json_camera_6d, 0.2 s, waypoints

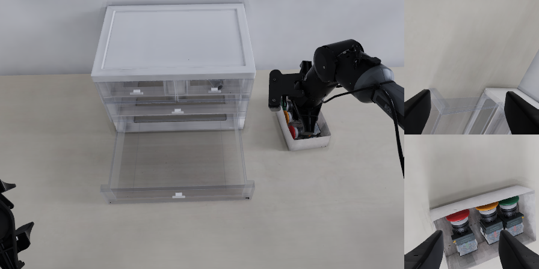R 220 -59 718, -2 29 96, 8 -95 29, 48. L -321 127 526, -10 -5 99, -38 -92 -9, 66. Camera 697, 0 -56 -83
{"right": {"position": [0.220, -0.059, 0.718], "rotation": [-0.997, -0.081, 0.005, 0.079, -0.953, 0.294], "gripper": 0.048}, "left": {"position": [-0.321, 0.127, 0.526], "rotation": [-0.920, 0.386, -0.074, -0.379, -0.921, -0.088], "gripper": 0.066}}

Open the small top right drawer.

{"right": {"position": [0.194, -0.059, 0.701], "rotation": [-0.973, -0.227, 0.041, 0.230, -0.947, 0.224], "gripper": 0.048}, "left": {"position": [-0.321, 0.128, 0.526], "rotation": [-0.920, 0.385, -0.075, -0.379, -0.921, -0.087], "gripper": 0.067}}
